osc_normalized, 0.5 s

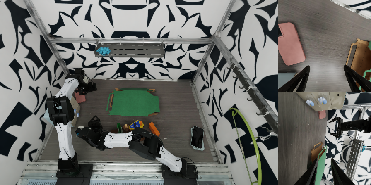R 276 212 137, 91 26 -32, 30 10 95, 32. L 534 317 98, 33 -13 -94, 21 -96 21, 89. Camera -114 -63 914, 62 0 -78, 1 -100 1

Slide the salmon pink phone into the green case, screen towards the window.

[0.051, 0.079, -0.031, -0.137, -0.154, 0.101, 0.29, 0.026, 0.305, -0.108, 0.107, 0.060, 0.126, -1.00]
